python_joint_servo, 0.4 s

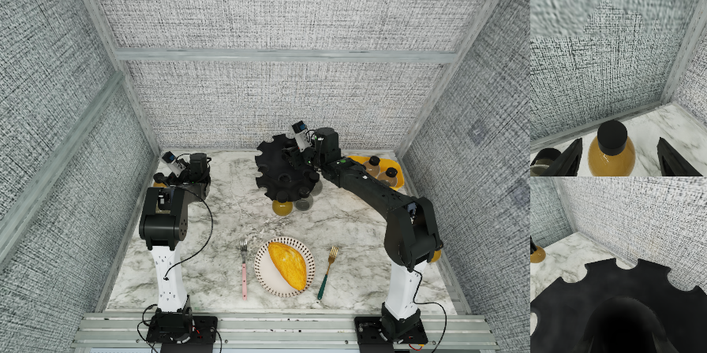R joints 24 113 94 -4 -15 -5, 519 -18 252, 70 61 -39, 65 -76 -1, 38. L joints -1 122 74 24 -65 -26, 502 444 144, 41 90 -18, 91 -41 5, 67. Camera -126 66 888, 63 0 -77, 0 -100 0
right.servo_j([0.426, 1.968, 1.641, -0.076, -0.267, -0.095])
right.gripper.move(0.038)
left.servo_j([-0.015, 2.131, 1.284, 0.410, -1.135, -0.449])
left.gripper.move(0.067)

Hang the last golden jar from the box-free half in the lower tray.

right.gripper.move(0.032)
left.servo_j([0.007, 2.163, 1.309, 0.361, -1.136, -0.452])
left.gripper.move(0.068)
